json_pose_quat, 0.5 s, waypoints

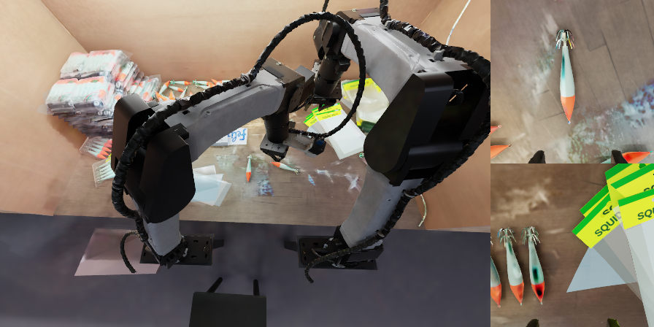R 423 -188 121, 9 -3 -100, -8 -100 2, 42. L 265 -74 108, -10 -19 -98, -92 39 2, 42. Camera 29 6 568, 40 4 -91, 2 -100 -4
{"right": {"position": [0.423, -0.188, 0.121], "rotation": [0.011, 0.998, -0.038, 0.047], "gripper": 0.042}, "left": {"position": [0.265, -0.074, 0.108], "rotation": [0.095, 0.549, -0.829, 0.050], "gripper": 0.042}}

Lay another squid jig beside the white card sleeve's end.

{"right": {"position": [0.421, -0.186, 0.124], "rotation": [0.004, 0.998, -0.030, 0.053]}, "left": {"position": [0.269, -0.075, 0.110], "rotation": [0.094, 0.558, -0.823, 0.056]}}
